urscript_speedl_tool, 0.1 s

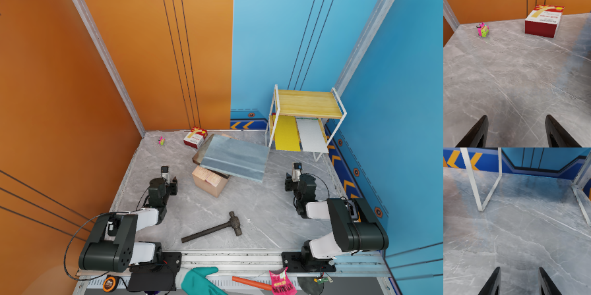R 340 800 475, 5 42 91, 99 -11 -1, 36. L -272 793 454, -5 44 90, 100 10 0, 55. Camera 879, -1 77 63, 100 1 0

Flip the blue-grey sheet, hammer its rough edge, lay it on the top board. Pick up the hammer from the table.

speedl(in_tool([0.053, -0.031, -0.039, 0.32, 0.22, -0.62]), a=5) # right
rq_move(158) # right
speedl(in_tool([-0.036, 0.103, -0.089, -0.47, -0.11, 0.33]), a=5) # left
rq_move(103) # left
